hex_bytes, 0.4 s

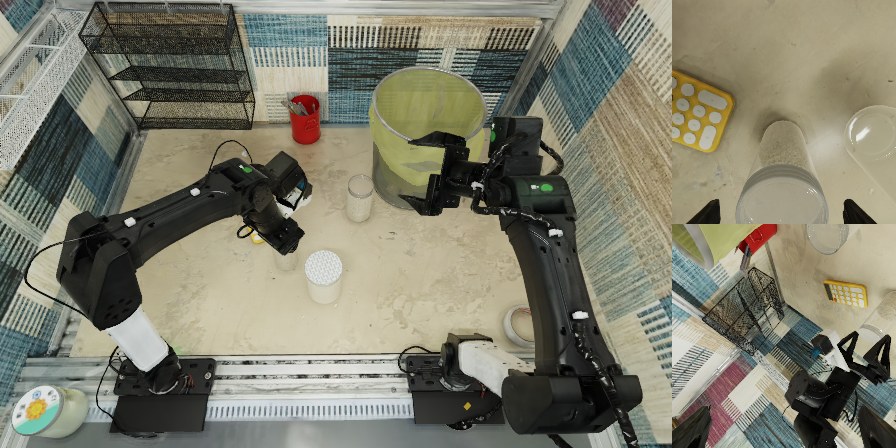R 139 510 424, -69 47 55, -13 66 -74, 94. L -120 715 399, 10 99 13, 76 0 -65, 78. Camera 842, 1 85 52, 100 -1 0

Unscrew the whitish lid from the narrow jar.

8008008008008008000008027F67FA80A8047FE36E
